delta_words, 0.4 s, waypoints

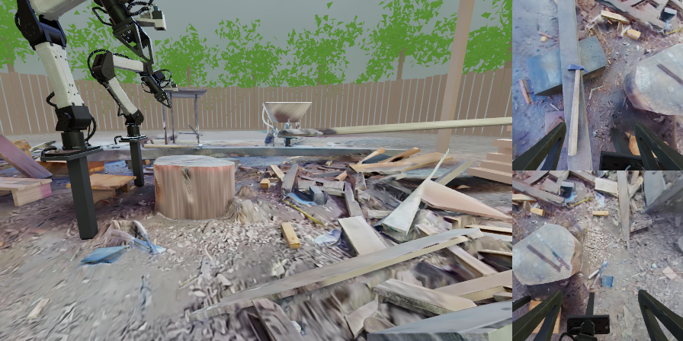R -345 -184 800, 48 88 3, 10 -2 -99, 94. L -533 -66 1506, 55 82 12, 24 -2 -97, 83. Camera 404, 0 22 98, 100 0 0

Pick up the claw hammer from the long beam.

L left 25 down 29 away 18 tipaway 2 cw 3 tipright 6 close 1
